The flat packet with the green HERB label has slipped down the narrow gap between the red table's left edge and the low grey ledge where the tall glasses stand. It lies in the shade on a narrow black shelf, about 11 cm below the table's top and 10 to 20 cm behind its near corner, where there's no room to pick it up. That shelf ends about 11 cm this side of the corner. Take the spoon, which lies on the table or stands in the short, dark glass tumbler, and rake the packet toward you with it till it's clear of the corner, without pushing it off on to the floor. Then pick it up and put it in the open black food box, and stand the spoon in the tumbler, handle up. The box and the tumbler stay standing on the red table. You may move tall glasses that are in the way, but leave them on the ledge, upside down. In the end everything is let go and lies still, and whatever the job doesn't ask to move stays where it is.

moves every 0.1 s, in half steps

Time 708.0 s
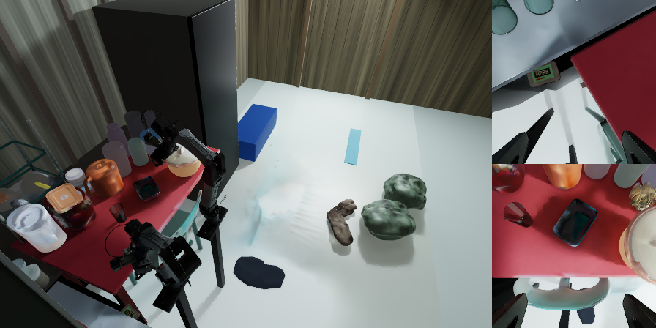C542 R401719499453586521538498592092 L383781386455585473436490576091

L512570453503482492500
L514572452503484490500
L513574450505482492500
L514570452505484490500
L517570455505486490500
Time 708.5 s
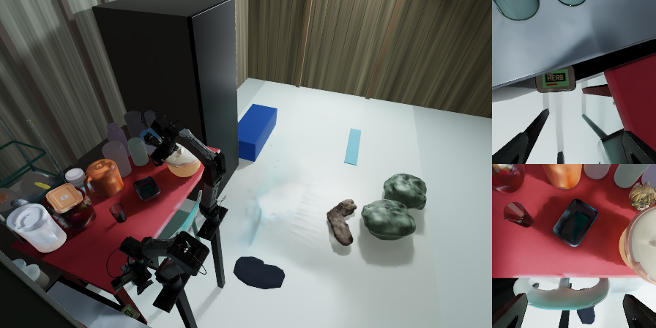C542 R401719499453586521538498592092 L383794375457585469424484563091

L515566460505490490500
L521564464505492485500
L522558472505494485500
L520542484503500486500
L519538488504500488500
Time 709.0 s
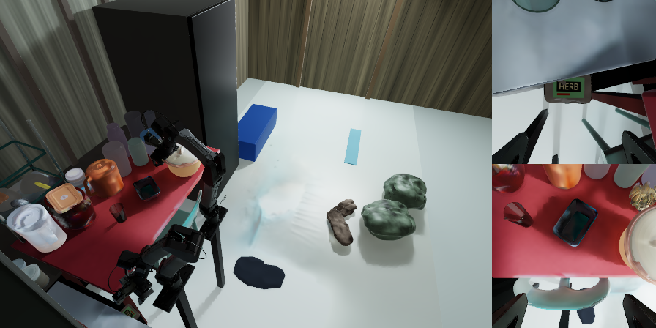C542 R401719499453586521538498592092 L383802369461586467418484555091

L513532491505500492500
L517534489505498490500
L518532491505500490500
L516530492505500490500
L517530494505500490500
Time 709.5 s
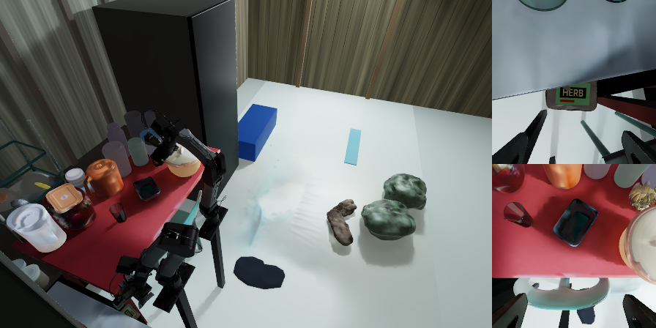C542 R401719499453586521538498592092 L383806366462586467416484552091

L517530494505498490500
L518526495505500492500
L518520497503500492500
L518516502503502492500
L514514503503502492500
